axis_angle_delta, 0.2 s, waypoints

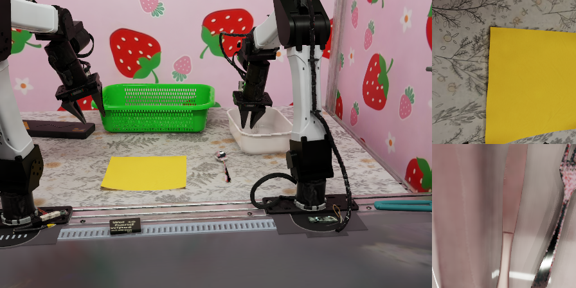R 379 -227 64, 21 10 -97, 8 -99 -9, 23. L 243 182 147, 12 -32 -94, 0 -94 33, 49. Camera -891 -11 514, 92 -9 -37, -10 -100 0

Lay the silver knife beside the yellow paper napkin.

right position: 0.2 0.4 -1.1; rotation: 0.79 -0.04 0.61 2.5; gripper: 2.2
left position: 0.0 0.0 0.0; gripper: 4.8
